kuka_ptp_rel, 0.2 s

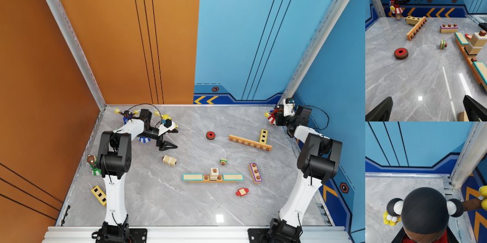R joints -22 125 88 7 -19 -13, 581 -479 107, 87 1 -49, 2 -100 1, 40. L joints -7 125 91 -44 67 76, 416 97 106, -3 -92 -38, -100 3 2, 93. Camera -122 63 883, 64 0 -77, 0 -100 0

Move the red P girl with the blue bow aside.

R: PTP_REL {A1 -0.03, A2 0.06, A3 0.22, A4 -0.10, A5 -0.03, A6 -0.02}
R: GRIP(0.0)
L: GRIP(93.4)
